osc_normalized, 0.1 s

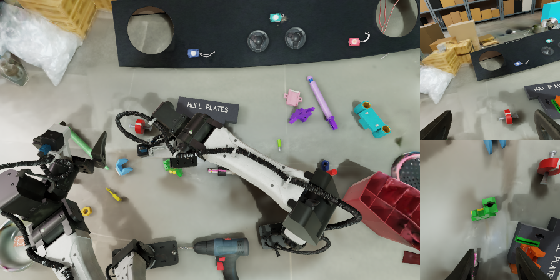R 273 86 161, 9 31 -95, 100 -2 9, 47. L 324 288 296, 93 -31 -19, -34 -93 -16, 94. Camera 87 17 829, 30 -5 -95, -15 -99 0

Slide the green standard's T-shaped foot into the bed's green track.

[0.005, 0.011, -0.027, 0.012, 0.010, 0.020, 0.02, 0.000, 0.000, 0.000, 0.000, 0.000, 0.000, -1.00]
